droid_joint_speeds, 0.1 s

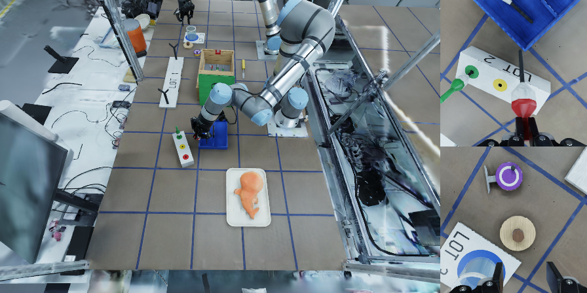R joints 78 -62 75 -106 -90 -136, 704 -390 190, 1 0 -100, 83 56 1, 46. L joints -47 -97 -111 -42 78 -184, 554 628 206, 39 7 -92, -67 70 -23, 8. Camera 455 1131 1014, -2 -48 -87, -100 -1 3

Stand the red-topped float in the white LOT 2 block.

[0.00, 0.00, 0.00, 0.00, 0.00, 0.00, 0.46, 0.01, -0.10, -0.17, 0.64, -0.05, 0.26, 1.00]
